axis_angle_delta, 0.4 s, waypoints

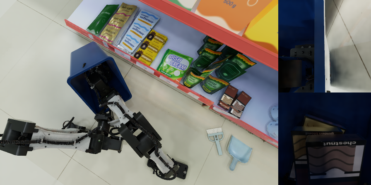R 342 279 76, 61 63 -48, 73 -68 4, 79. L 181 137 116, 94 17 -28, -23 -25 -94, 7. Camera 125 -35 861, 22 7 -97, 33 -95 0

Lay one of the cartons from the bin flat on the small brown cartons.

right position: 0.9 0.7 -0.3; rotation: -0.05 -0.76 -0.65 1.2; gripper: 7.8
left position: 0.0 0.0 0.0; rotation: -0.97 0.17 0.20 0.1; gripper: 0.0
